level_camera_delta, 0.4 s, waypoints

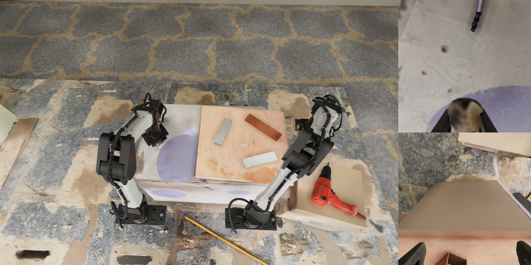R 453 879 445, -3 100 2, -7 2 -100, 94. L -204 899 438, 0 100 -2, 82 1 57, 27. Camera 943, -1 88 48, 100 1 0

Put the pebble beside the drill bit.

R496502492496501503500 L499482496501500500494
